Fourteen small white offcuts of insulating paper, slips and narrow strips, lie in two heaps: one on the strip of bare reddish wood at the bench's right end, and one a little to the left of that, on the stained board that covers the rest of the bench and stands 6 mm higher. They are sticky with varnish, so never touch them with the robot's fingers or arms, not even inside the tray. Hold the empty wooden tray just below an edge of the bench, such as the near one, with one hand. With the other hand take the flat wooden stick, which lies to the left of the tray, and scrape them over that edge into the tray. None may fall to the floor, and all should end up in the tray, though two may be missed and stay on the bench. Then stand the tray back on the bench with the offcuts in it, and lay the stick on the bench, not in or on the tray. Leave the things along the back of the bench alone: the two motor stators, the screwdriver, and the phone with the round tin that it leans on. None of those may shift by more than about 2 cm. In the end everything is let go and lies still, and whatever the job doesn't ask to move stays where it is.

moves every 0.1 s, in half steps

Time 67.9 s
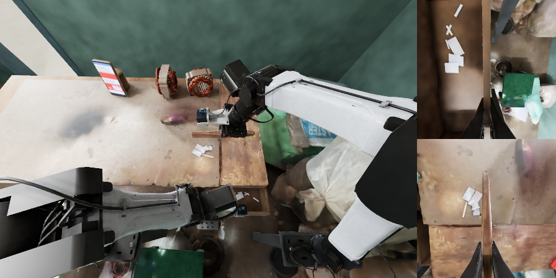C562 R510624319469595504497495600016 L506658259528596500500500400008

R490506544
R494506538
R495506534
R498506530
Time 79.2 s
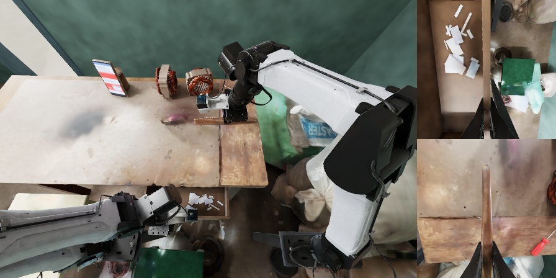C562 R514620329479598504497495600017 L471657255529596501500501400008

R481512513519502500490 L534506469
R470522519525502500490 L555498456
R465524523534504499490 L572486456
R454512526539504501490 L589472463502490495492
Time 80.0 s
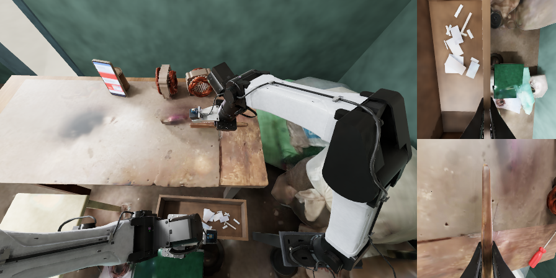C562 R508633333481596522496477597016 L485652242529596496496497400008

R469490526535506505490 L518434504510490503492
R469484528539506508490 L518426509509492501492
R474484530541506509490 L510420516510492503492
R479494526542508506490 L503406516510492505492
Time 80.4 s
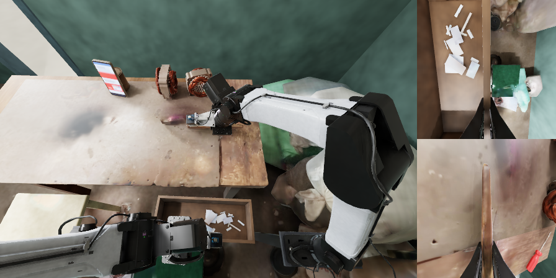C562 R505637334479592533497465594016 L487641241529596496497496400008

R482490521535506505490 L506420517510494503492
R485494518533506503490 L505416520511496501492
R492500513530508502490 L499412522511496502492
R495506510528508501490 L493400523510496503492
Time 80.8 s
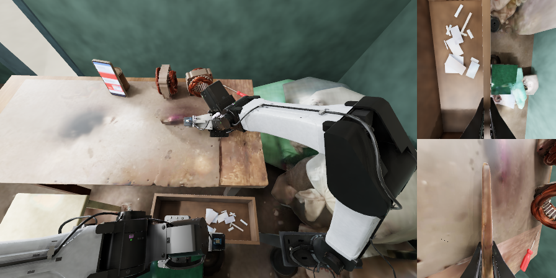C562 R502637337478586546498453588017 L487630241528596496498496400008

R498506505523506498490 L497416522511496501492
R501510502515506499490 L488422538510498499492
R504514499508506499490 L474426553511498501492
R505518496506504498490 L461420564510498503492
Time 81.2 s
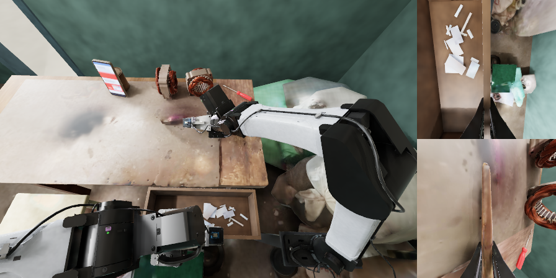C562 R501637338478583552499447585016 L485621245528596496500496400008

R506518494 L470432548511500501492
R506518492 L468442549510504499492
R507518489 L464452555508508497492
R507518489 L453454567506508498492
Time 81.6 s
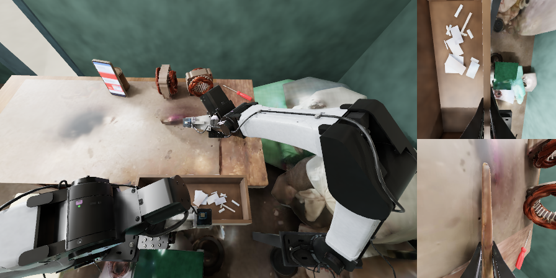C562 R501637339478582553500446584016 L479616253528596497503497400008

R507518489 L465458557508506499492
R506518487499504496515 L466462554509510497492
R507518489499504496515 L465466552507514495492
R507518489499504496513 L458466561504514494492
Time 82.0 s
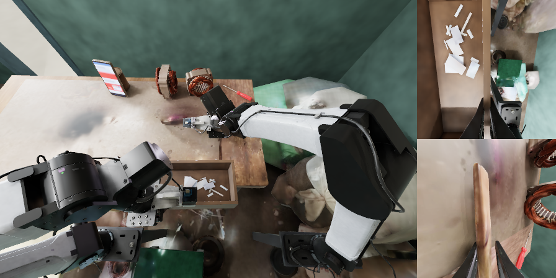C562 R502638339478582553500446584030 L471614263526596499504498400008

R505516490 L469468551506510494492
R508504487496502501500 L468468547506512494492
R509490484493502505500 L467472545504516492492
R512480481490500508500 L456474551500516494492
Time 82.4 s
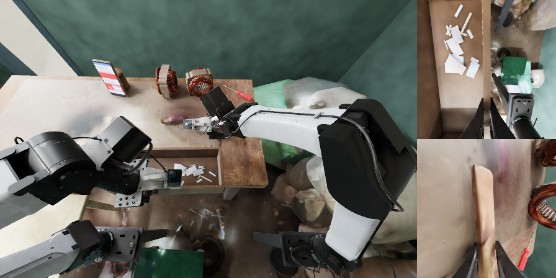C562 R502639337478584550499448586030 L463613272526596501505500400008

R509476484492500507500 L470476542501512496492
R516456480489500510530 L468478536500514494492
R520436478486500513530 L464480531497516491492
R524422473482498515516 L450480539494514489492
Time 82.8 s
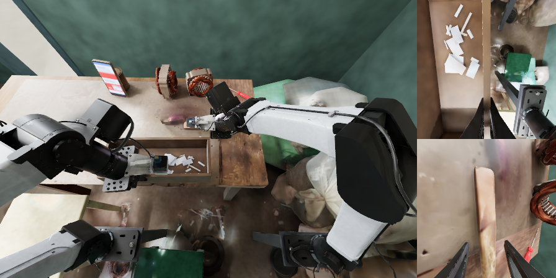C562 R505635335475587543499455590059 L454614280525597502505501400008

R516432480486498513500 L466480529495512491492
R517428481488498515500 L465482521495514487492
R520426478486496515500 L462484513493518486492
R528420476482496517500 L448486514490514484492
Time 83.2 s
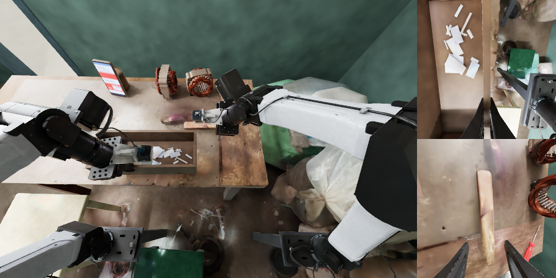C562 R508628332470589534502465594059 L443615286525597502504501400008

R519428483488496515500 L465484508491512486492
R521428482488494515500 L468490500492514484492
R526432476486492513500 L464496493492514482492
R534426476482492517500 L452504491488512479492
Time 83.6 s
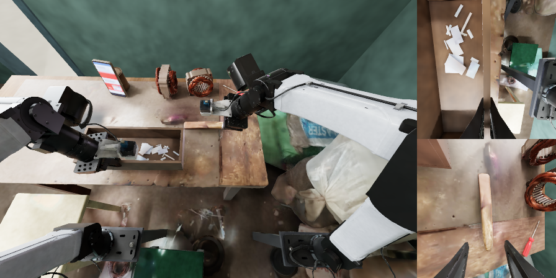C562 R513620331464590526502473596059 L432617289524597502503501400008

R527434480487494513500 L471498489487508481492
R522438478488494515500 L484512484488510479492
R519444474486492513500 L492526482488512479492
R516452478487492513500 L498528477487510475492
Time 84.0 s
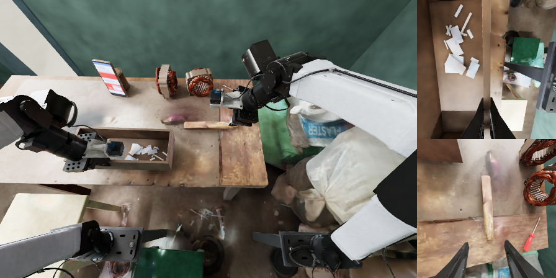C562 R517614330459589518502481598059 L422621291523597501501501400008

R511460483495494510500 L506542468485504474492
R503476484498496507500 L518548460482506472492
R497482484 L529544456480504473492
R495482487 L532542453478504474492
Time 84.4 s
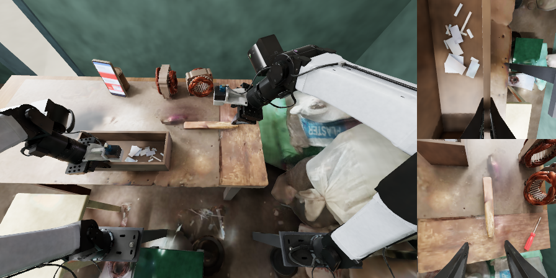C562 R518612330456589515502484599059 L420628292528596503501502400008

R497482491 L529530454478504480492
R497482491 L527522455478504484492
R497482491 L527522455478506484540
R497482491 L527522455478506484540
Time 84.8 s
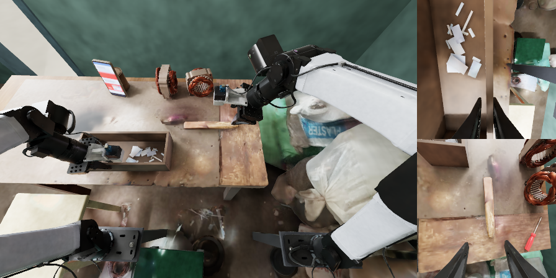C562 R518612329456589514502485599059 L419628294528596506500506400033

R497482491 L527522448475502483540
R497482492 L532520432466500482519
R499484492 L535520422460498482512
R500490494 L536520420459498480500
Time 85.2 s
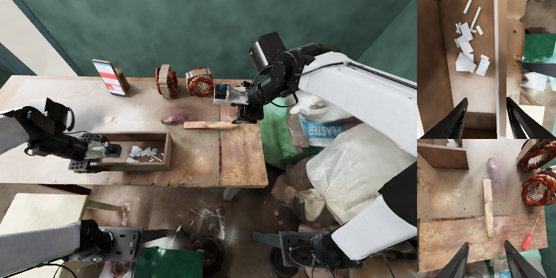C562 R518610329455588516502483599059 L419629296527596511498512401065

R500496494 L535520418457498481500
R500500494 L535520418457498481500
R500500494 L535520418457498481500
R500500494 L534520416457498481500
R500500494 L535520418457498481500
R500500494 L534498416457498481500
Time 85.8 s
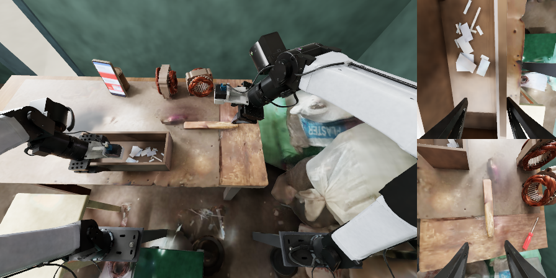C562 R518610329455588516502483599059 L419629296528595511497512401065

R501498496 L535476412457498481500
L534448410457496481500
L533430412460496482500
L533432412458496483500
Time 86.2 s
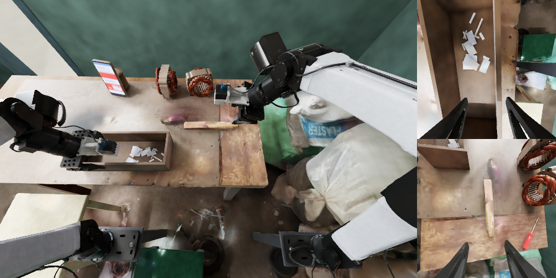C562 R519610329455588516502483599059 L419620296527595512497514401065

L535448405455496480500
L535474405453496480500
L534480408453496480500
L534480414455498480500
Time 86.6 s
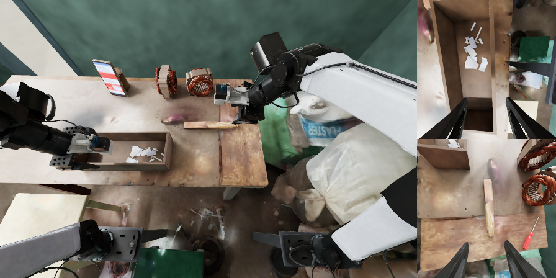C562 R519610329455588516502483599059 L419614294528595511497512401065

L531476419457498481500
L530480422458496483500
L531484419458496483500
L530486422458496483500
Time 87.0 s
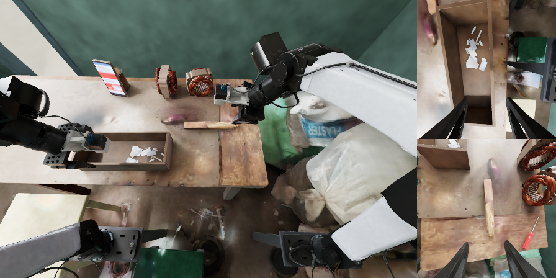C562 R519610329455588516502483599059 L419610294528595510497511401065

L530486422458496483500
L529484424458496483500
L529490424460496482500
L529496424460496482500
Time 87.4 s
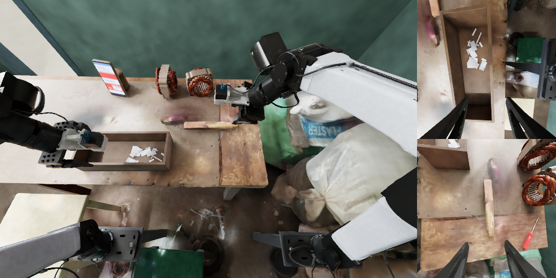C562 R519610329455588516502483599059 L419607293528595510497511401065

L529502424460496482500
L530504426460496482500
L528504429460496482500
L528504429460496482500
L528504429460496482500
L529504431460496482500
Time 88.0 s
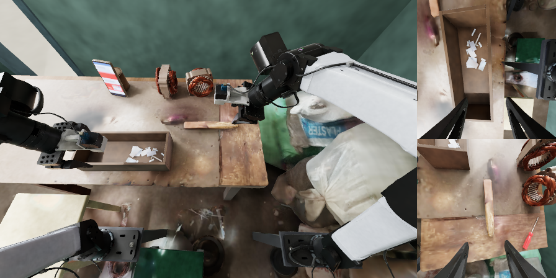C562 R519610329455588516502483599059 L420607292528595509497510401065

L529504431460498482500
L528504433462498483500
L527504438463498485500
L525506438465498485500
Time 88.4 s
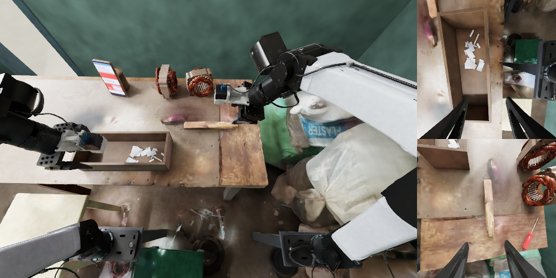C562 R519610329455588516502483599059 L420607292529595508497509400065

L525506438465498485500
L525506438465498485500
L525504438465496485500
L525504438465496485500
L525504443466498486500
L523504445468498486500
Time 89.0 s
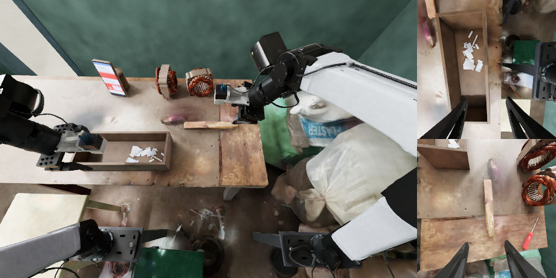C562 R519610329455588516502483599060 L420607291530595506498507400065

L523504445468498488500
L522504448470498487500
L522504446470498487500
L522504446470498487500
L522504446468498488500
L522504446468498488500
L522504446470498487500
L522502448470498487500
L522502448470498487500
L522502446471498489500
L522502448471498489500
L522502446471498489500
L522502446471498489500
L522502448471498489500
L522502446471498489500
L522502446471498489500
L522502446471498489500
L522502446471498489500
L522502446471498489500
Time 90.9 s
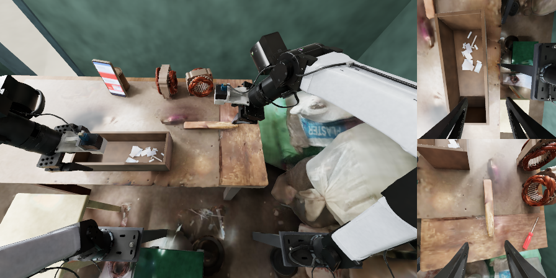C562 R519610329455588516502483599060 L420607290531595505498506400065

done
